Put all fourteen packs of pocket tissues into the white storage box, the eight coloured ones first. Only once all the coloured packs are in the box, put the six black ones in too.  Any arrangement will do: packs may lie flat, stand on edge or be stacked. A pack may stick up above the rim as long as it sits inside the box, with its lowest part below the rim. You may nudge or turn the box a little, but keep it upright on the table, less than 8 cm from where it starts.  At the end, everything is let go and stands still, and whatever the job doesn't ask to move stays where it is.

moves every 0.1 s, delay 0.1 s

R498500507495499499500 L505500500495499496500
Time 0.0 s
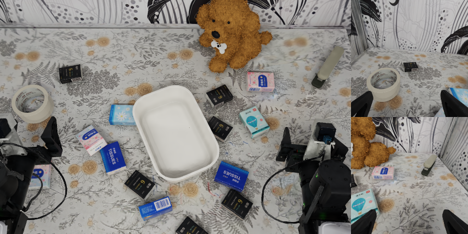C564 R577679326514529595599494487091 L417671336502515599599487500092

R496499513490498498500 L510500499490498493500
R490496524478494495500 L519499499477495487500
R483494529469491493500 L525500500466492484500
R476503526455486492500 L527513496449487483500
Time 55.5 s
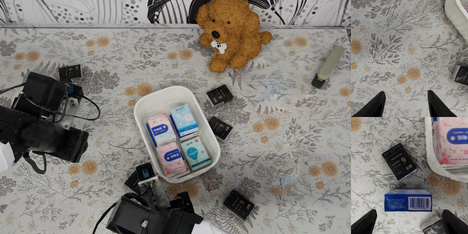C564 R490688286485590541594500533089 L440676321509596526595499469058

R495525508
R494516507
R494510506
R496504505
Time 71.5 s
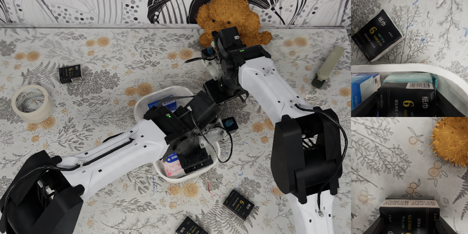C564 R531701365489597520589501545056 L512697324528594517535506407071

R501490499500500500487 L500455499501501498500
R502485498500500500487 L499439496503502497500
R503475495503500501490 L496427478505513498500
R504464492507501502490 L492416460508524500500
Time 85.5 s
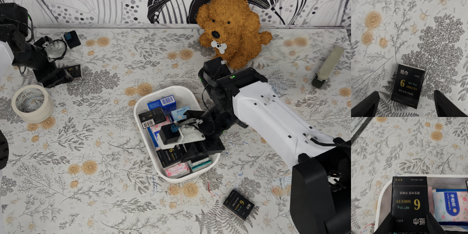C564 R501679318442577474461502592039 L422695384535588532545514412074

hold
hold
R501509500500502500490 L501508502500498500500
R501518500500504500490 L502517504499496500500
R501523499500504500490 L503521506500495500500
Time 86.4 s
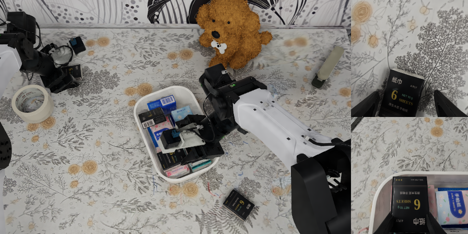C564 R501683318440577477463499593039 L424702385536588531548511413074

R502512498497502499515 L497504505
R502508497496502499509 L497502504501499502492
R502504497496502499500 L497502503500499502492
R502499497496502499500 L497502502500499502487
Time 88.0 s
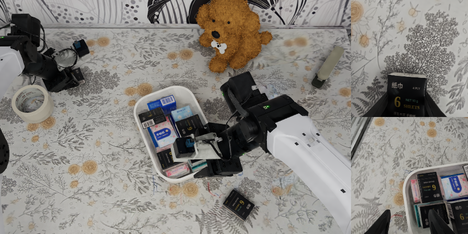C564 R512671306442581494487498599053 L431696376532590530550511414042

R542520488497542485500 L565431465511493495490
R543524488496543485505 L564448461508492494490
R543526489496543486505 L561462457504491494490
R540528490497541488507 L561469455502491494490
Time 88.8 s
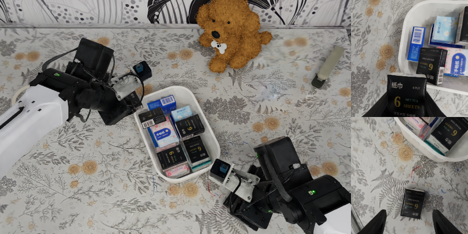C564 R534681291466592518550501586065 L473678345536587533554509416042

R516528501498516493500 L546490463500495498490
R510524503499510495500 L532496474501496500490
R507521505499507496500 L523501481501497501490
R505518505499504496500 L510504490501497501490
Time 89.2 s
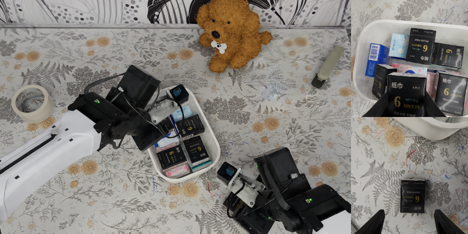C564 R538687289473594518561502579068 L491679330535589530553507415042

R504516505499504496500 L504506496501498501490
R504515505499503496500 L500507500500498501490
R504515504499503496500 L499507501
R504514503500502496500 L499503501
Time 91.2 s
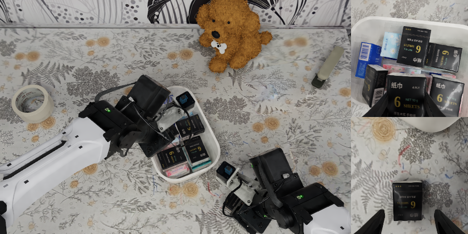C564 R539692291477595519564500577068 L492682330533589531555509417042

L500502502497510498490
L500503504494521494490
L501510503494520495490
L502517504496514496490
R498509500 L505525498496509499490
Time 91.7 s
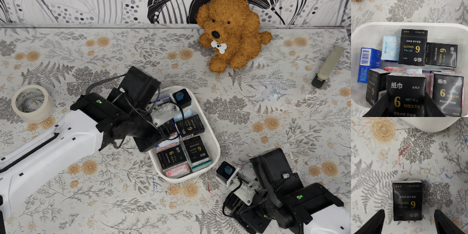C564 R539692291477595519564500577068 L491681331540588526546505411042

R497518500 L506528497497507499490
R496524502 L505527497497505500490
R495523506 L504524497497504500490
R494514510503501502490 L505519498497503500490
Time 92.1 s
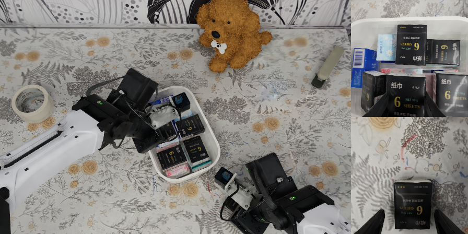C564 R539699288478597514563503577068 L491684331542588523542504409041

R495508511504501502490 L504516498497503500490
R496504509504500502461 L504515498497503500508
R498503504502500501466 L503516497496503500500
R499503501500500500482 L503516497496503500500
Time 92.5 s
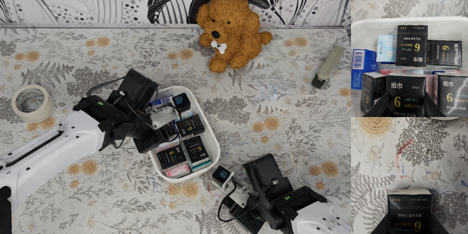C564 R538701291477596518563500577039 L492685331542587524542504409042

R500503499500500500487 L502514497497503501500
R500503500500500500487 L501508498
R500503499500500500487 L501502499
R500500499 L500499500500500500515
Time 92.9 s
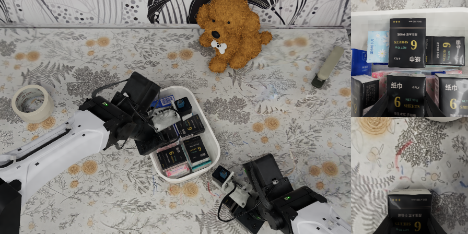C564 R538701291477596518563500577039 L492689331542588520540502408042

R500496499 L500500500500500500515
R500488499 L500497500500500500509
R500480499 L500493500
R497461503500497500490 L500485500
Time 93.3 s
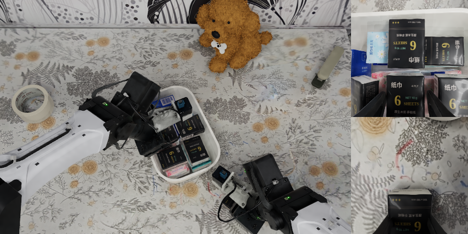C564 R538701290477596517563501577039 L492689330542588520539502408055

R493443511501494500490 L500476500
R484434522501480499490 L497461499
R479436525499468496490 L494449499
R474449527496455495490 L474447492502501500500
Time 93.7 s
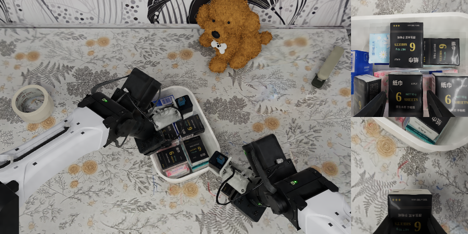C564 R534684298476595519557498582039 L492686330542589519539501408055

R472462527495447494490 L456446486503503500500
R471475526495443497490 L433458481503503500500
R471481526495442499490 L420475477501503501500
R474491521496448501490 L423494474499503502500
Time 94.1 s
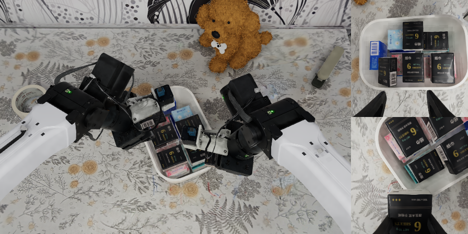C564 R523673314475597505513498599039 L479672329543588522538504408055

R477499517496454503490 L434502475498503502500
R485507506496466503490 L452505478499503500500
R489511502496476503490 L463504482499502499500
R494510496497485503490 L476502487500501498505
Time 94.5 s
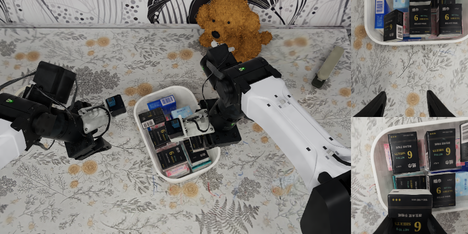C564 R515676325475596492471500596039 L456675323541589519539502408055

R495506497498491503490 L484501490500500498505
R495502497499494503490 L492499493
R496503497499496502490 L495496496
R497503496498497502490 L497493499
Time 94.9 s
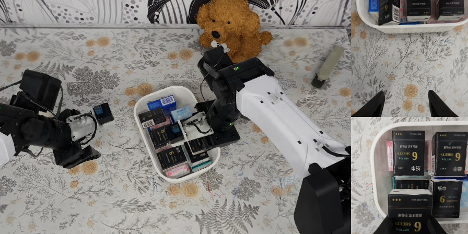C564 R514678325474596491465499594039 L452678321542589517538500408060

R498503496497497502490 L498492499
R498501496497498502490 L498492499
R498501496497498502490 L498492498
R498499496497498502490 L498492498
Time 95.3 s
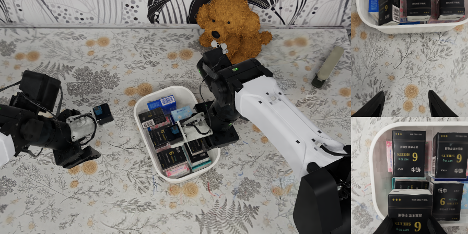C564 R514679325474596491464499593039 L452678321542589518538500408060

R498499496498498502490 L498492498
R499499496 L498496499
R500498497 L499499498
R501499497 L499501498
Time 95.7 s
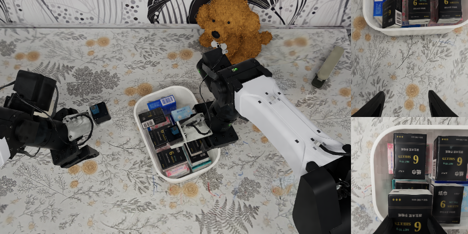C564 R513679324473596489463500593039 L452675321543588520539502408060

R501499498 L500501498
L500501498
hold
hold
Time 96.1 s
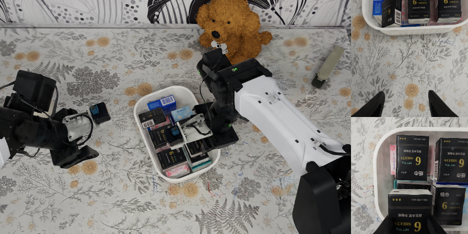C564 R513679324472595488462501593039 L452676321543588520539502408060

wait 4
R501512501500501500490
R502524500
R501528500
R500526502
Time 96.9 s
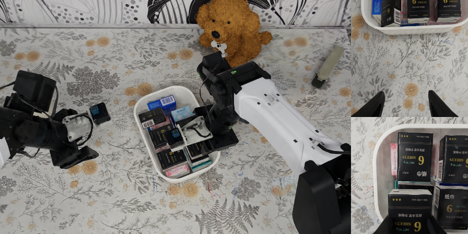C564 R514684322473595486462503593039 L452676320543588519539501408060

R498517506502501501508
R498512505
R498508503502501500515
R499506502501501500515
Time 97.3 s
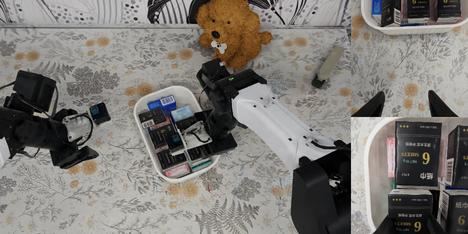C564 R514687323473595488462501593042 L452676320543588519539501408060

R500502501501501500509
R501499501
R500491501
R500482501
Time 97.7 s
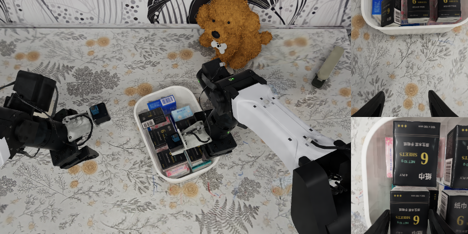C564 R514687323473595488462501593053 L452676320543588519539501408060

R501470500
R501461500
R505462486
R510465473
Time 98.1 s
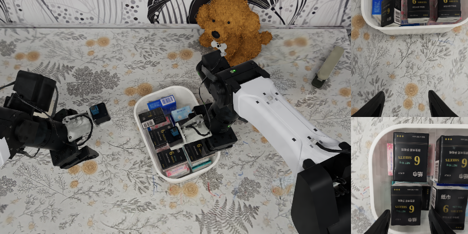C564 R513679324472595489462500593053 L452676320543588519539501408060

R517470451499502499500
R521473436499503499500
R519481433
R516486439
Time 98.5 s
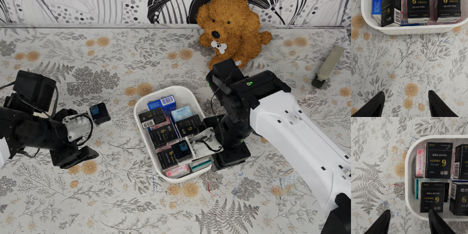C564 R519671307473595487463502593053 L452676320543588519539501408060

R512495454501502500506
R510501464501502500506
R506504477
R503506485502501501500
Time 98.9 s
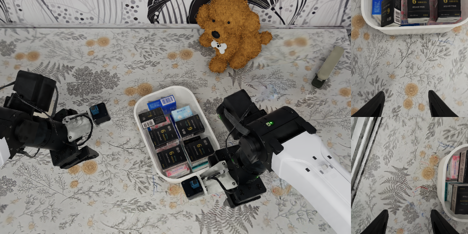C564 R523671292474595486463504593059 L452676320543588519539501408060

R500505494503501502500
R499504498504501502500
R498501501504501502500
R497499501504501502500
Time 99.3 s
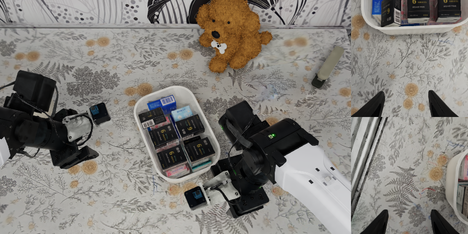C564 R523673290474595486463504593059 L452676320543588519539501408060

R497497501503501502500
R498497500503501501500
R498497500
R499498500
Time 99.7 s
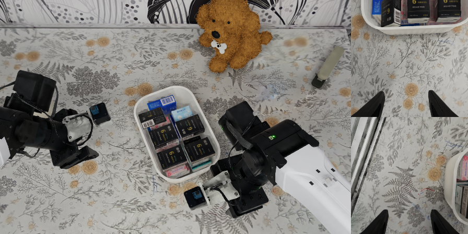C564 R523672290473595487464502593059 L452676320543588519539501408060

hold
hold
hold
hold
